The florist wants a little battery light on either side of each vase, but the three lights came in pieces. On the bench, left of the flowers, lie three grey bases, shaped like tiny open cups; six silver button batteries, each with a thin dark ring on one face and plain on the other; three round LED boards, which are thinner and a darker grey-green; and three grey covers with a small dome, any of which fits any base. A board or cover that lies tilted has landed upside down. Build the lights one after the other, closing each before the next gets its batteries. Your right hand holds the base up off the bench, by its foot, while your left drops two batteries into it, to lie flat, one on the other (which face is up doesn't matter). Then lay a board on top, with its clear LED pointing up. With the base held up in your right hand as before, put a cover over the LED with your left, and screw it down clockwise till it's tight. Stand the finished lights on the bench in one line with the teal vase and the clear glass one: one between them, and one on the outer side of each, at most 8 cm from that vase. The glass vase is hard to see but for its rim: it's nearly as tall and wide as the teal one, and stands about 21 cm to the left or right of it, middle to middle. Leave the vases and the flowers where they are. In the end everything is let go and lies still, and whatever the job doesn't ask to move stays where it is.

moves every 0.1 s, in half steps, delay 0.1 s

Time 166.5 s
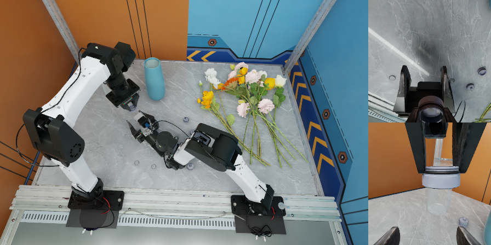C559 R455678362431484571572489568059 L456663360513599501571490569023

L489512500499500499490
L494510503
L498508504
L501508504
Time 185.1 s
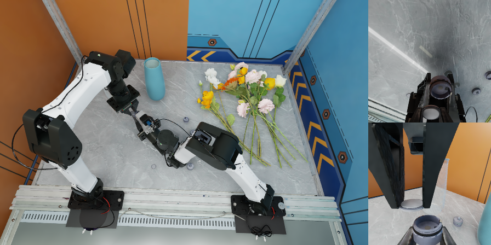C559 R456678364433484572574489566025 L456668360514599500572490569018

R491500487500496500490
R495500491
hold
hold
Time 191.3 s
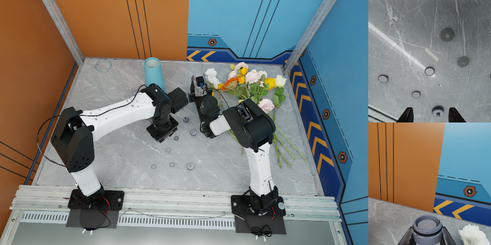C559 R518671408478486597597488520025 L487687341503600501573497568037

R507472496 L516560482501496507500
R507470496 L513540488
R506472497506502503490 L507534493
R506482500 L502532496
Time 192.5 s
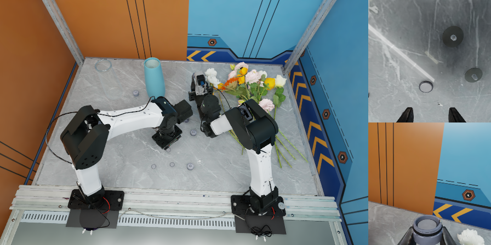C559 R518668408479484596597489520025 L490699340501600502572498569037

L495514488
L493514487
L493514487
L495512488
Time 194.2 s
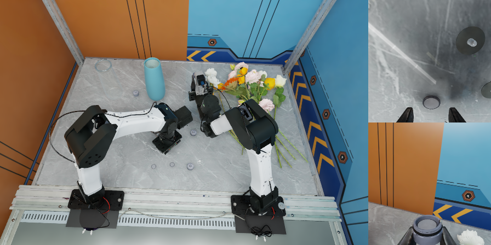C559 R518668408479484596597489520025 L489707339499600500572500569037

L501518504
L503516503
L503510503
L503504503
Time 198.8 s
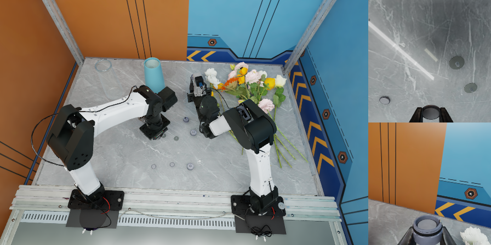C559 R513671406475486596596488523025 L477691348505600499570498571018

R436498478503486503490 L457418518502508490490
R436496475504486504490 L453418517502508490490
R423500470506484503490 L447410522502508487490
R436500472504486502490 L455420517505506490490
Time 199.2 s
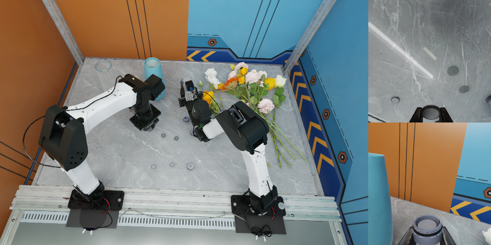C559 R502673402468486594594488531025 L469684353508600498570496572018

R436500469503486503490 L457418513505508490490
R436496469504486504490 L456418511503508492490
R425498463504482504490 L447412519503506489490
R439500469504486504490 L456426514503506492490
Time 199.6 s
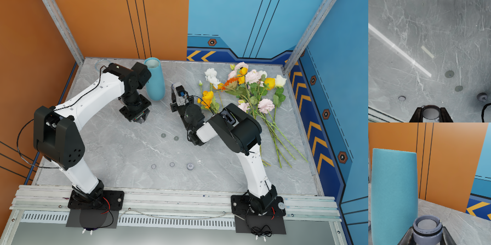C559 R492675397460486591592488538025 L462675358512599500569492572018

R440500465503486503490 L467448503500508494490
R438498462504484504490 L475466496499508499490
R427498456504482504490 L474470502500506497490
R438496462504484504490 L480472505
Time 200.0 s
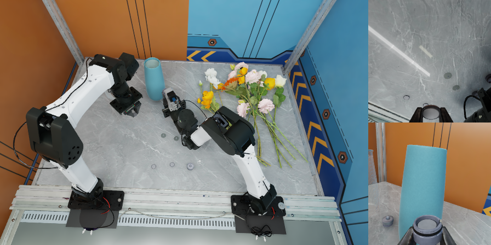C559 R483678391454487588588488545025 L457671360513599499570491570018

R441496457504484504490 L489474502
R442492453504484504490 L499476499
R433492442504482504490 L502476496
R444490451504484504490 L502476496
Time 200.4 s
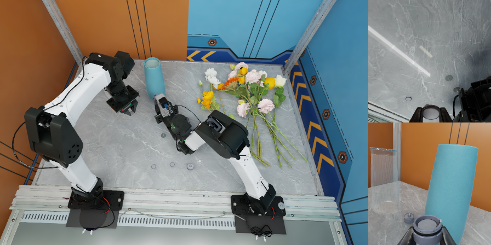C559 R473679384447487584585488552025 L455671361513599499571491570018

R447488448503484503490 L502480496
R451488447503484503490 L499488496
R446486441503482503490 L499492496
R452486449503484503490 L500494497
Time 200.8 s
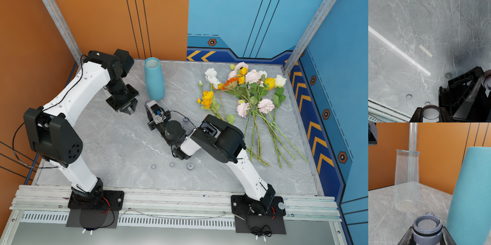C559 R466680376441487579580488558025 L455669361514599499571491570018

R458486452503486503490 L500494500
R466486461503488503490 L501494501
R467486462503490503490 L500494503
R470486465503490503490 L500494500
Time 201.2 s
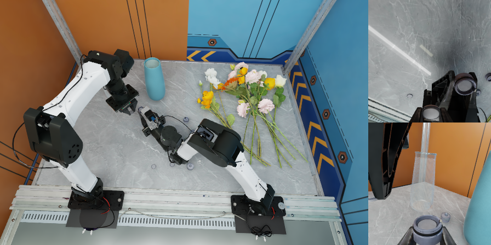C559 R460680369436487576577488563025 L455669361514599499571491570018

R474486469503490503490 L499496501
R480486475501492504490 L500496500
R482486478501494504490
R482486478503494503490
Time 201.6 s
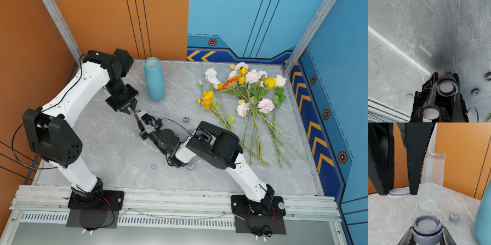C559 R457680365433487573575488565025 L455668361514599500571490570018

R482486478503494503490
R481486479503494503490
R486486485501494504490
R489486488501496504490
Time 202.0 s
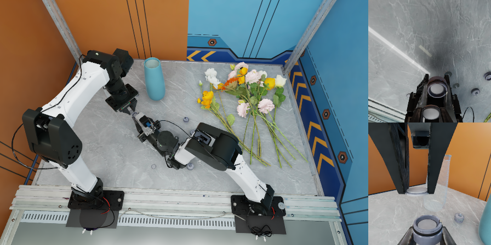C559 R456680363432487572573488567025 L455668361514599500571490570018

R492486494
R492486494
R492486494
R492486494
R492488494
R495490494
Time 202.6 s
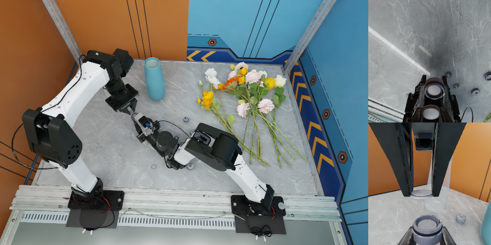C559 R455679363432486572573489567025 L455668361514599500571490570018

R497492497
R499494499
R500494500
R499494499
R500494500
R500494500
R500494500
R500496500
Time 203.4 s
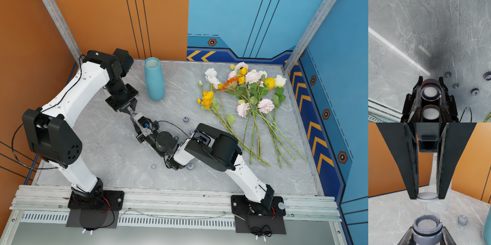C559 R455679362431485571573489568025 L455668361514599500571490569018

R500496500
R500496500
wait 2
L501508499
L503514500
L504520499
L504520502
L506520500
L507518502
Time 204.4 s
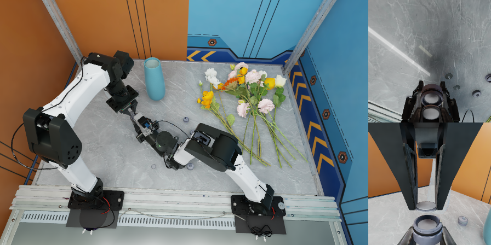C559 R455679362431485571573489568025 L455671361514599500571490570018

L506514500
L506508500
L504506499
L503504497
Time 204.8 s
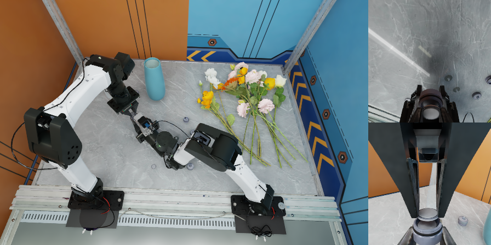C559 R455679362431485571573489568025 L455672361514599500571489570018

L503504497
L503502497
hold
hold
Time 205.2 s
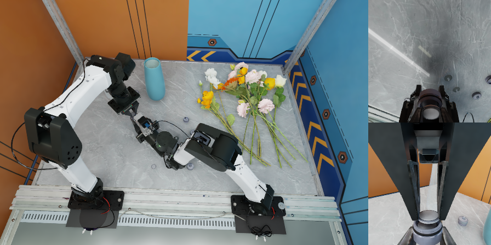C559 R455679362431485571573489568025 L456673361514599500571490570018

hold
hold
L500502500499502501514
L500502500499502501508
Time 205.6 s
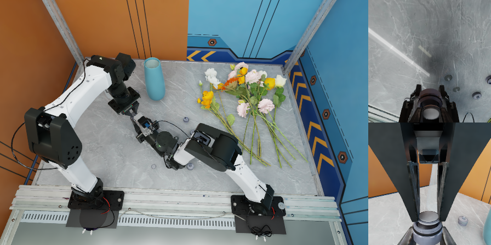C559 R455679362431485571573489568025 L456673361514599500571490570020

L500502500500502500505
L497502500
L497500500
hold
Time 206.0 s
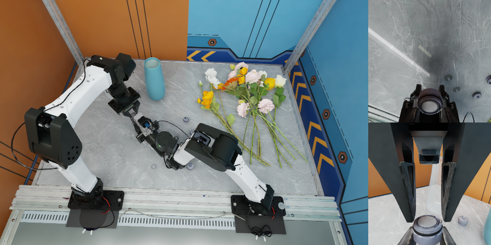C559 R455679362431485571573489568025 L456673361514599500571490570026

hold
L496478501
L493456501
L493458501
L496472501
R519498526500506500490 L495494494
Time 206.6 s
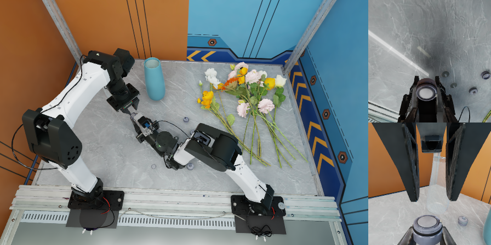C559 R455679362431485571573489568025 L456668361515599501572488568026

R536498551500512500490 L494498497
R551498570501516501490 L496498501
R546498561500514500490 L497498503
R547498560500514500490 L498496504
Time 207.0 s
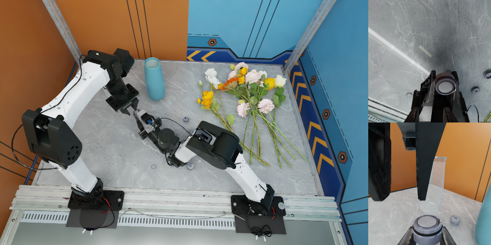C559 R460678370436485575577489563025 L455668360514599500572490569026

R549500558500514500490 L500498503
R556500566501516499490
R546500553501514499490 L500504503
R552498553501514499490 L501504501
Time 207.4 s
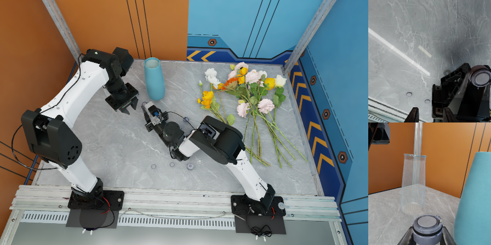C559 R467678379442485580582489557025 L455667360514599500572489569026

R556494552501514499490
R566494559501518499490
R555494547501514499490
R561490545500514500490 L527500497500500503500
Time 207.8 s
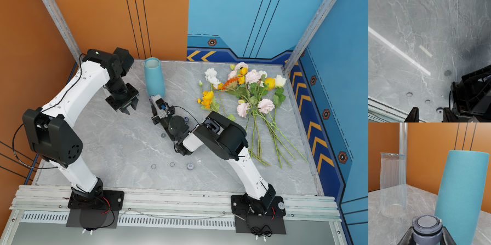C559 R475677387449484584586489550025 L455667361514599500572490569026

R565488541499514499490 L553500492
R578486545499518499490 L573500490500498506500
R567496536497514497490 L557502491
R569506534496516496490 L554504494500492506500
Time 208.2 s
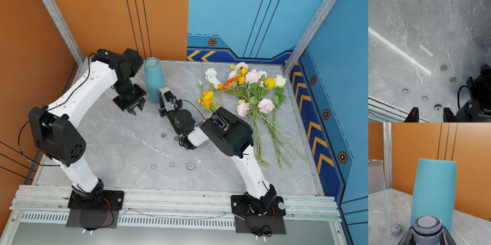C559 R484672394456481588590490543025 L465667359514599499574490566026

R572510534495516494490 L554508494500492508500
R585508539495518494490 L567510493501492510500
R571506532495516494490 L554510491500494508500
R572506531495516494490 L541528492500492508500
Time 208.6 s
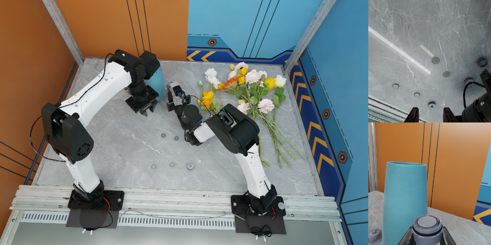C559 R496670400464481591593490535025 L476669358511599498574493567026

R573508528493516493490 L534542496503492509500
R584510531493518493490 L540558499504492510500
R570516525492514494490 L533552497503494509500
R574514524492516494490 L523564501503494509500
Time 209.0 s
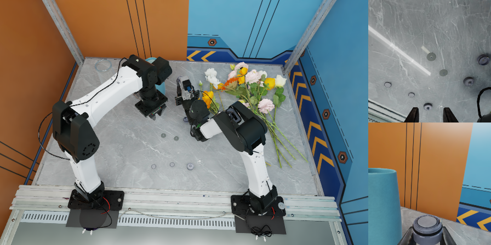C559 R506667404471480594596491527025 L481675357507600499574495568026

R574516521490516493490 L511572503503494509500
R585512524490518493490 L510586502504494510500
R570514520492516494490 L510566502503496509500
R543520512492510494490 L510564505504498507500
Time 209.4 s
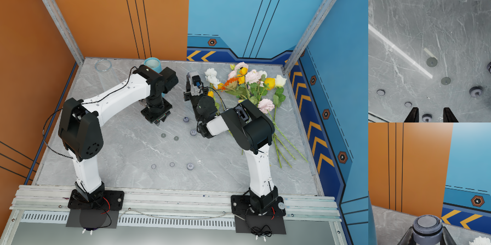C559 R516664407478480595597491521025 L482685356503600497573499569026

R518530502490504493490 L507558507505498506500
R510534499490502493490 L503562503504498507500
R510534499490502493490 L504560499503498506500
R509532497490502493490 L506550500504498504500
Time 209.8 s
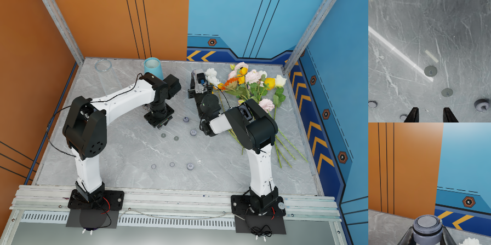C559 R518664408479480596598491519025 L483692357502600498573500569026

R507528499492502494490 L503542500
R503518500493502495490 L500536500
R503508500 L499534499
L497534497
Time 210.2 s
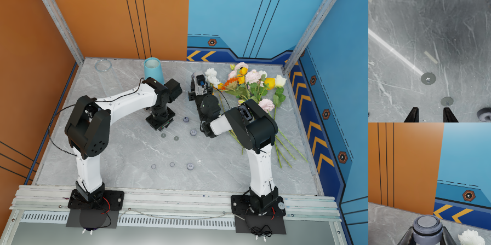C559 R518668408479485596597489520025 L484696357502600500572499569026

L497534497
R501496501 L497534494
R500494500 L497528494
R500494500 L496522493
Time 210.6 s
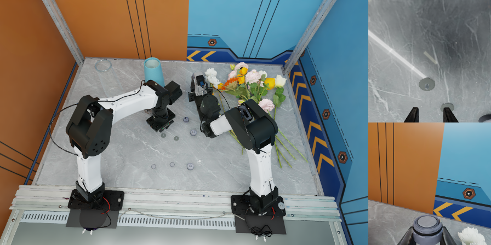C559 R518669407479485597597489520025 L484699358502600500572498569026

R500494500 L496516493
R500496500 L495514491
L495514491
L495514491
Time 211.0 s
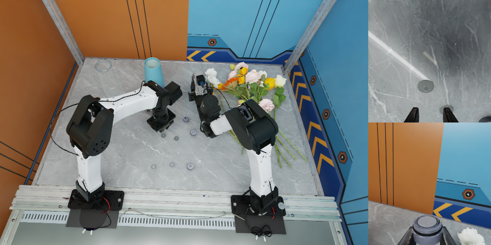C559 R518668407479485597597489519025 L484700358502600500572498569026

L496512493
L497508497
L497504500
hold
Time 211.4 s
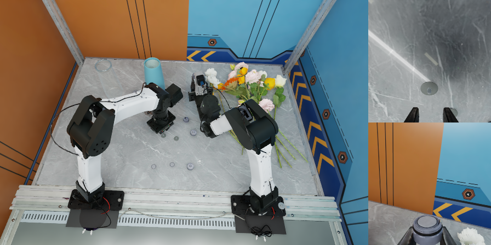C559 R518668407479485597597489519025 L483701357501600500572499569026

hold
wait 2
L500512500
L500522500
L500528500
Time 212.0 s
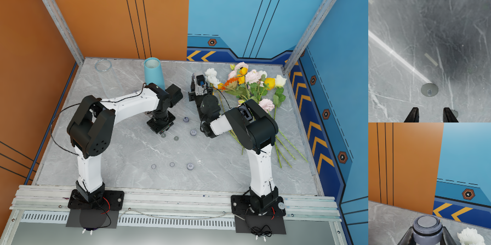C559 R518668407479485597597489519025 L483702357500600500572500569026

L501520501
L503514503
L504512504
L504514504
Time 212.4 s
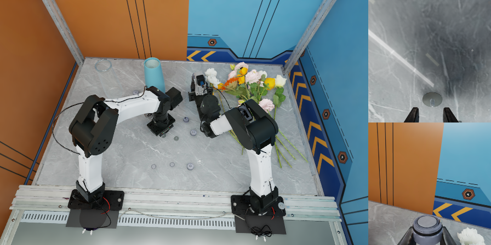C559 R518668407479485597597489519025 L483706356500600500572500569026

L503518503
L503518503
L503512503
L503504503
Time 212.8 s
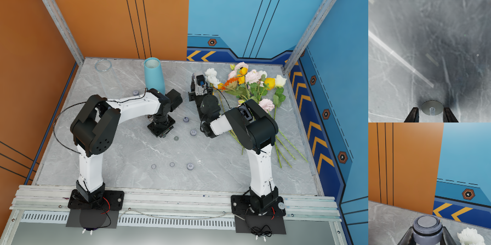C559 R518668407479485597597489519025 L483709356500600500572500569026

L504500504
hold
hold
hold
